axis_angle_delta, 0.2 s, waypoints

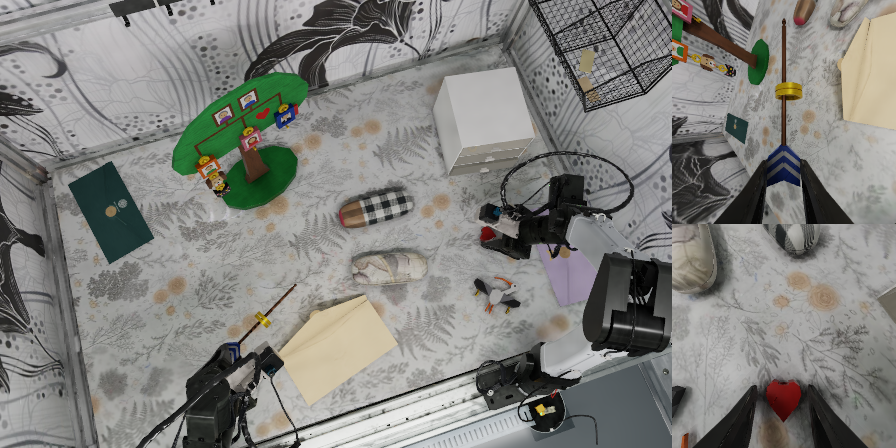R 300 -342 18, 33 51 -79, 83 -56 -1, 52. L 205 232 190, 67 -19 -71, -72 -38 -58, 31. Camera 116 69 1112, 27 -9 -96, -31 -95 0

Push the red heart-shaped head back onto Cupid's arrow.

right position: 0.0 -0.1 -0.4; gripper: 1.2
left position: 0.0 0.0 0.0; gripper: 0.0
